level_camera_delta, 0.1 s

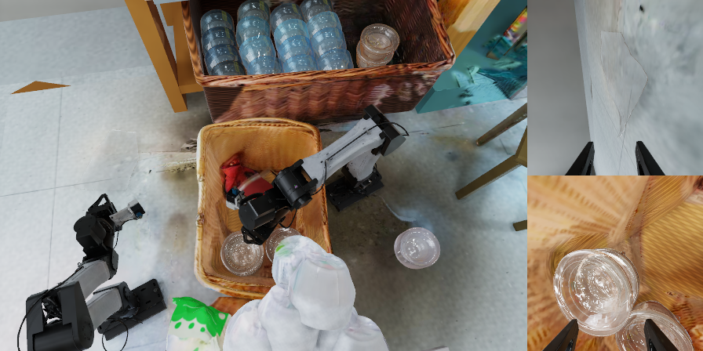R -28 890 202, -39 90 -20, 49 39 78, 60. L -490 991 322, -26 40 88, 12 92 -38, 39. Camera 1079, 0 92 38, 100 0 0

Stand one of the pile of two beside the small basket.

R496503503502503501501 L500500500500500500501
